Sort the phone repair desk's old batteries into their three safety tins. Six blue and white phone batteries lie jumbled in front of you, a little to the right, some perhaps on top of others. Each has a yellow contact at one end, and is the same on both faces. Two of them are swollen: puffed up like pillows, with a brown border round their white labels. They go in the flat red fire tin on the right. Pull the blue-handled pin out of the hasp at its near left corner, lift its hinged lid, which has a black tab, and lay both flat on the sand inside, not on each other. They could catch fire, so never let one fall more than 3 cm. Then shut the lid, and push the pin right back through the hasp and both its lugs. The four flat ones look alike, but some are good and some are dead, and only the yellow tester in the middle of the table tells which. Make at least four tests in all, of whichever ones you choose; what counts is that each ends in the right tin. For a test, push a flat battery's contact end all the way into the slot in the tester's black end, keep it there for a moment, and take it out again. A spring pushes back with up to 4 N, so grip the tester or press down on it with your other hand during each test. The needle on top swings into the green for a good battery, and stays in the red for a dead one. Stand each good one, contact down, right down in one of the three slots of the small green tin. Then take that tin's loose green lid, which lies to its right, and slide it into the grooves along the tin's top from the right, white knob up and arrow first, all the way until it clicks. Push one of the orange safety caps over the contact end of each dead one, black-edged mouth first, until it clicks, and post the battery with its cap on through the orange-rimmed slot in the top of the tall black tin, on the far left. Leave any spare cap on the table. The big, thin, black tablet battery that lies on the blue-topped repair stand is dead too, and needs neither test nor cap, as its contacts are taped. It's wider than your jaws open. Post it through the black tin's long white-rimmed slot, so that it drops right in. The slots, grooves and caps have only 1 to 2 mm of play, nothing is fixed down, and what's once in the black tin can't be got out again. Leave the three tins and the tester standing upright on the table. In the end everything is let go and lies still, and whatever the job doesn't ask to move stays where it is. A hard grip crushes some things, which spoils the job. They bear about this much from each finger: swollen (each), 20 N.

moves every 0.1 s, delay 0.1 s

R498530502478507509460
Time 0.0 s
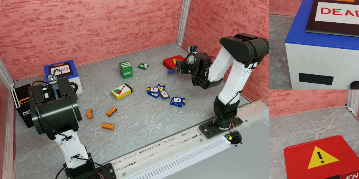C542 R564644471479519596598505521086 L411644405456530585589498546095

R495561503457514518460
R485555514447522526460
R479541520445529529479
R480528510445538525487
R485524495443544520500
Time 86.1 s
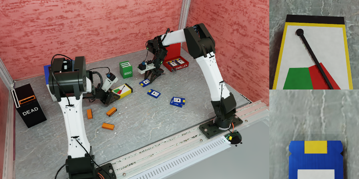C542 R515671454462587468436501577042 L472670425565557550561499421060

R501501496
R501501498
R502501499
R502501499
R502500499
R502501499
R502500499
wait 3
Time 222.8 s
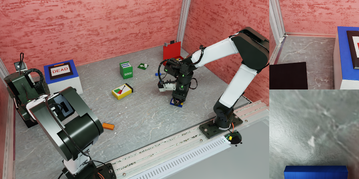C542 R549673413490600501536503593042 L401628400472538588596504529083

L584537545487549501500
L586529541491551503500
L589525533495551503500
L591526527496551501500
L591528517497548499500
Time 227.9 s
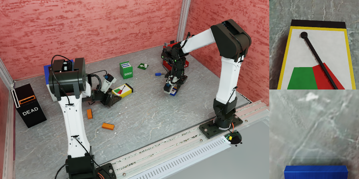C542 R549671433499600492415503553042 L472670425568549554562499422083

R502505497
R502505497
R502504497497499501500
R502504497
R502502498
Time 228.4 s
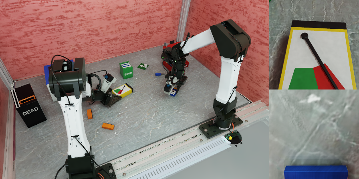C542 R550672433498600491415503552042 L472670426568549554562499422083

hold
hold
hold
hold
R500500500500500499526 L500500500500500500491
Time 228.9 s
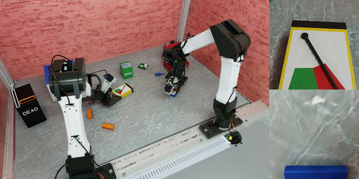C542 R550672433498599490414503552046 L472670426568549554562499422081

R500500500500500499526 L500500500500500500491
R500500500500500499518 L500500500500500500482
L500500500500500500482
R498494503502500500500 L500501499500500500482
R497488505503500501500 L499502499500500501482
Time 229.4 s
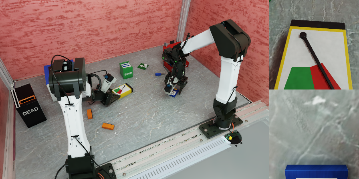C542 R550673433498599490415503552067 L472670426569549554562499422060

R495477508504500502500 L500503499499500501491
R493466511505501503500 L499504498498500502491
R493458509505501503500 L500504499498500502491
R495455503504502502500 L500503499
R499467490502517495500 L500504499
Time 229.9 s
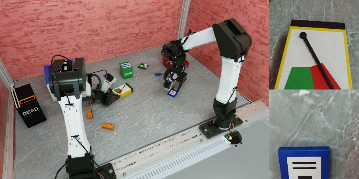C542 R548664435496600493415500552067 L472670426569549554562499422060

R503480479499533489500 L500504499
R504489480501547488500 L500504499
R505491489506557488500 L500504498
R506491498510559490500 L500504498
R505491500512558491500 L499504498
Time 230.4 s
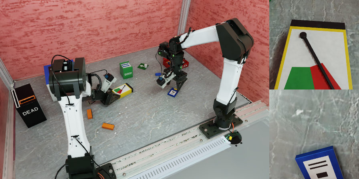C542 R548661429506600492448510585067 L472670426568550553562499422060

R504491499513556493500 L499504498
R503491499515555494500 L499504498
R503491500517557495500 L499504498
R504491501519561496500 L499504498
R502490500523567498500 L500503498
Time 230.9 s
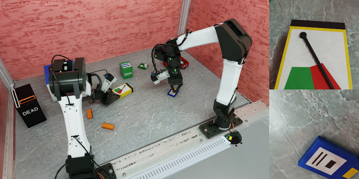C542 R547661428512599499511499599067 L472670426568550553562499421060

R500489498527571499500 L500503498
R498488497531574502500 L500503498
R498487498534575505500 L500503498
R498486499536576509500 L500503498
R498485501539576513500 L500503498
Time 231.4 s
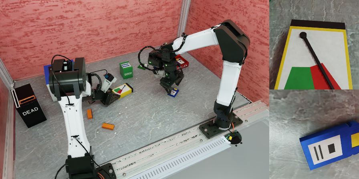C542 R544661426521597515579475556067 L472670426568550553562499421060

R497484501540574517500 L500503498
R496483501542573519500 L500503498
R494483500540565521500 L500502498
R494483499538557521500 L500502498
R496485500530543518500 L500502499
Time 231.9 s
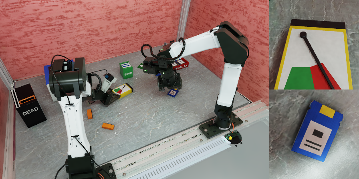C542 R541659423524591534595484475067 L472670426568550553562499421060

R497485502524531514500 L500502499
R500486505517519509500 L500502499
R501487506513511506500
R502488507510506503500
R501488506509503502500
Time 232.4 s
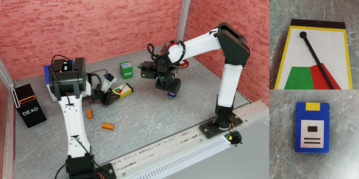C542 R541658423525588540587498450067 L472670426568550553562499421060

R501488506508501502500
R501488506508500501500 L500502499
R502490505506500501500
R502493504504500500500 L500502499
R502498502
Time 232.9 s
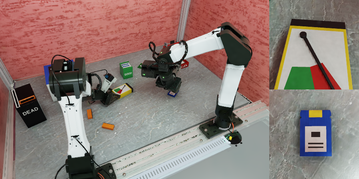C542 R541654424524585546586503449067 L472670426568550553562499421060

hold
hold
hold
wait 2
R502506504
R505511509
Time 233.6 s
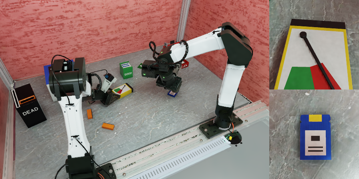C542 R541655424525585546586502449067 L472670426568550553562499421060

R509520518
R510527525
R507527524
R500525521501498503500
R494522515502497503500 L500502499
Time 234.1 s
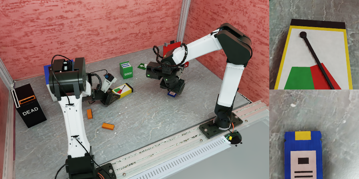C542 R547663429526585545585501448067 L472670426568550553562499421060

R493522511501497502500 L500502499
R495522508 L500502499
R496521508 L500502499
R497517507 L500502499
R497514507 L500502499
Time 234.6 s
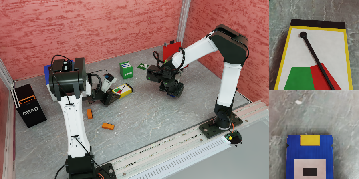C542 R547669431524585546586503450067 L472670426568550553562499421060

R497510506 L500502499
R498508505 L500502499
R499507505 L500502499
R500506504 L500502499
R500506504 L500502499
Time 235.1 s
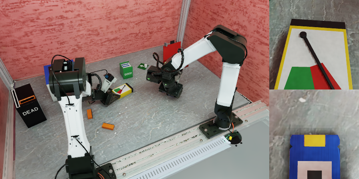C542 R546670432523585547587504450067 L472670426568550553562499421060

R500505503 L500502499
R499503502 L500502499
L500502499
hold
L500502499
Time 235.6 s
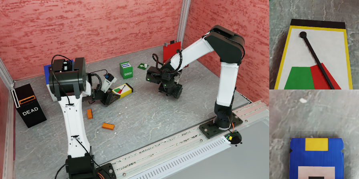C542 R546672432524585546587503450067 L472670426568550553562499421060

L500502499
R500499500500501500494 L500502499
R500499500500501500494 L500502499
R500499500500501500487 L500502499
R500499500501501500487 L500502499
R500499500501501500487
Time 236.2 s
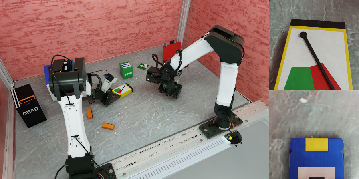C542 R546672432524585546587503450051 L472670426568550553562499421060

R500499500500500500487
R500499500500500500487 L500502499
R500499500500500500487 L500502499
R500499500500500500487 L500502499
R500499500500500500494 L500502499
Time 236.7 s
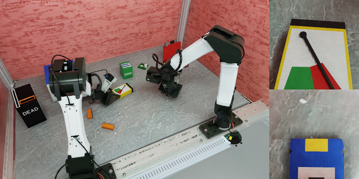C542 R546672432524585546587503450041 L472670426568550553562499421060

R499499500500500500494 L500502499
R499499500500500500494 L500502499
R499499500500500500504 L500502499
L500502499
L500502499
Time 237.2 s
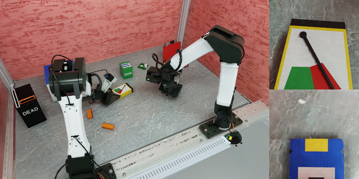C542 R546672432524585546587502450041 L472670426568550553562499421060

L500502499
L500502499
L500502499
L500502499
R497496502501500502500 L500502499
R495491503502500503500 L500502499
R493482504502500504500 L500502499
R492473504503500504500 L500502499
R491466506500497504500 L500502499
R491463507498495503500 L500502499
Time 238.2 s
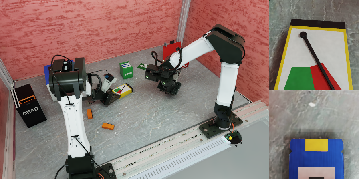C542 R543667434522585547586506450041 L472670426568550553562499421060

R484470508487477497500 L500502499
R478479507476460492500 L500502499
R475490501472447490500 L500502499
R475500494470440490500 L500502499
R477506488472440491500 L500502499
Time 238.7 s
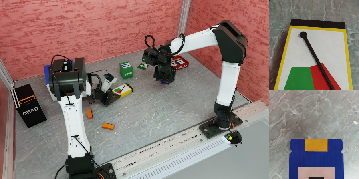C542 R534658438510593535599492493041 L472670426568550553562499421060

R476505490474442494500 L500502499
R475501493478444499500 L500502499
R475500494480445502500 L500502499
R474499492481442505500 L500502499
R471499492481439507500 L500502499
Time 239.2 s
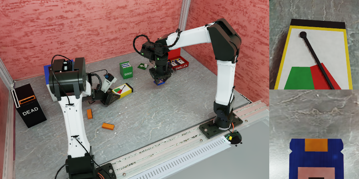C542 R527658437500599515587492549041 L472670426568550553562499421060

R464498498483432512500 L500502499
R460497504485426516500 L500502499
R458498509488423521500 L500502499
R459498510490421525500 L500502499
R461501511494421530500 L500502499
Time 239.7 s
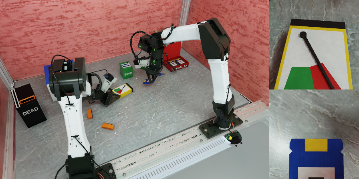C542 R515658442482598490516512598041 L472670426568550553562499421060

R462502511496422534500 L500502499
R466509514499432534500 L500502499
R469513518500441534500 L500502499
R473516512500457528500 L500502499
R474516507499469523500 L500502499
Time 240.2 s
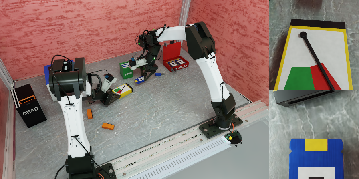C542 R507664452469591474450508586041 L472670426568550553562499421060

R475511491498480517500 L500502499
R474507483497486513500 L500502499
R477502480496491511500 L500502499
R480503480495493509500 L500502499
R485503483494495508500 L500502499
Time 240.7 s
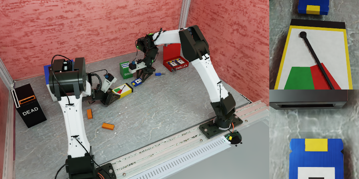C542 R503668452466589470437502578041 L472670426568550553562499421060

R490503486494496507500 L500502499
R491503487494497506500 L500502499
R492503487494497506500 L500502499
R492503487494497506500 L500502499
R492503487494497506500 L500502499
R492502489495497505500 L500502499
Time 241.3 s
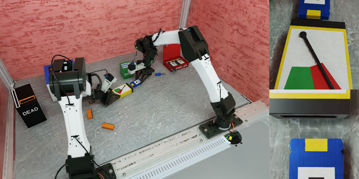C542 R502669451465588468436502577041 L472670426568550553562499421060

R493500491496498505500 L500502499
R494498495497499503500 L500502499
R497498497 L500502499
R499497500 L500502499
R500497501 L500502499
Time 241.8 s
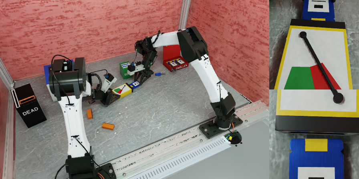C542 R500669448462585464435503576041 L472670426568550553562499421060

R500498501 L500502498
R500498501 L500502499
R500498502 L500502499
R500498502 L500502498
R500499502 L500502499
L500502499
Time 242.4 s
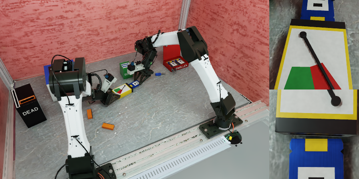C542 R500668448462585464435502576041 L472670426568550553562499421060

L500502498
L500502499
R500501500 L500502499
R498500499 L500502499
R497500498 L500502499
R496500497 L500502499
R495500497 L500502499
R495501497 L500502499
R496500498 L500502499
